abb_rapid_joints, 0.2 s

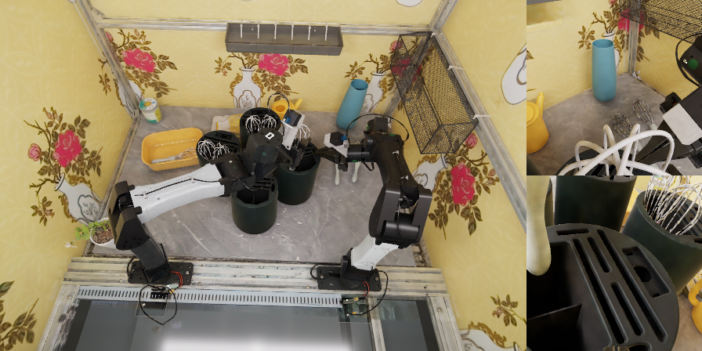R joints -8 93 74 -55 -68 -89, 344 -199 224, 24 90 -37, 96 -15 26, 1. L joints -61 95 87 -7 -21 -6, 301 -118 353, 75 -62 -23, -63 -77 1, 46. Camera -199 -27 941, 53 1 -85, 3 -100 1
T_ROB_R: MoveAbsJ [-8.5,92.9,74.2,-55.5,-67.6,-89.0], vmax, fine, tool0;
T_ROB_R: g_MoveTo 1.0;
T_ROB_L: MoveAbsJ [-61.5,94.5,87.5,-6.9,-21.2,-5.7], vmax, fine, tool0;
T_ROB_L: g_MoveTo 46.0;

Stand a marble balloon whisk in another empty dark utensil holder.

T_ROB_R: MoveAbsJ [-8.0,93.1,71.6,-55.4,-62.7,-89.5], vmax, fine, tool0;
T_ROB_R: g_MoveTo 2.0;
T_ROB_L: MoveAbsJ [-61.4,93.7,78.7,3.4,-21.2,-5.5], vmax, fine, tool0;
T_ROB_L: g_MoveTo 1.0;
